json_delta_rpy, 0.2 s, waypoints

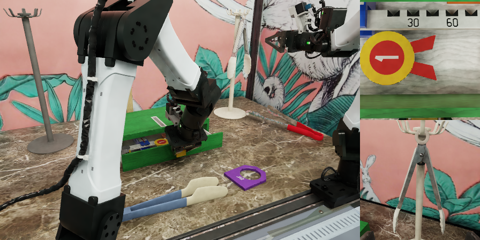R 406 -388 320, 95 32 0, 32 -95 0, 79. L 291 23 40, 53 2 -85, 5 -100 1, 30. Camera -320 291 410, 84 -37 -38, -40 -91 0

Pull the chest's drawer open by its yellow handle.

{"right": {"position": {"x": 0.0, "y": 0.0, "z": 0.2}, "rotation": {"roll": 0.0, "pitch": -0.1, "yaw": 0.0}, "grip": 0.84}, "left": {"position": {"x": -42.0, "y": -1.5, "z": -2.8}, "rotation": {"roll": 0.4, "pitch": 2.0, "yaw": 0.1}, "grip": 0.00}}
